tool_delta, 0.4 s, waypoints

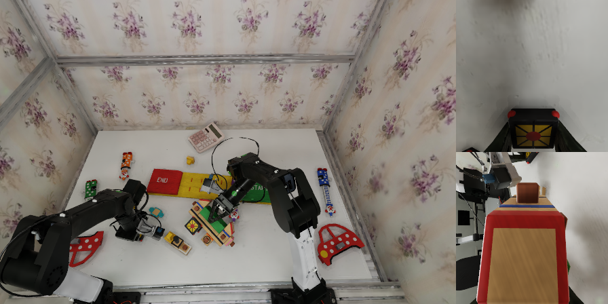R -42 781 364, -66 52 -54, 23 83 51, 52. L -317 864 343, -1 100 0, -24 0 -97, 42. Camera 878, 1 76 65, 100 -1 0

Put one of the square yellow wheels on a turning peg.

R500500500501500500459 L502501473500501500458
